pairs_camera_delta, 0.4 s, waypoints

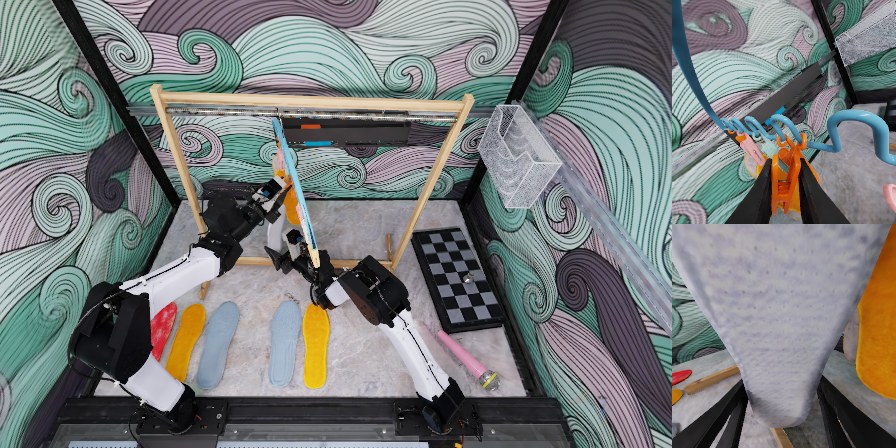R -183 56 944, -78 -55 30, 62 -56 55, 63. L -134 -101 797, 59 -67 46, 71 70 11, 24. Camera 880, 0 -65 -76

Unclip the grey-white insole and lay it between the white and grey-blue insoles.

R: position x=-12 y=+46 z=-32 rotation rx=-10.0 ry=+6.3 rz=+1.6 grip=-3 | L: position x=-2 y=+6 z=+5 rotation rx=-0.7 ry=+0.2 rz=-0.4 grip=-1
